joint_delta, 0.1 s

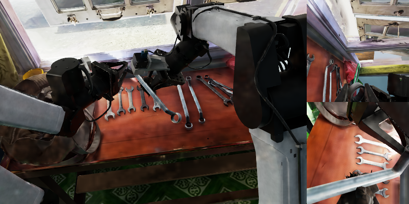R joints 24 122 105 -61 -40 -94, 371 55 131, -12 65 -75, 86 44 25, 24. L joints -5 86 25 54 20 -82, 397 136 166, 89 -43 -13, 7 -15 99, 24. Camera -63 -49 558, 65 15 -75, 16 -99 -6

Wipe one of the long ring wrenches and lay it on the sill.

R513573626469500525476 L500500500500501501476
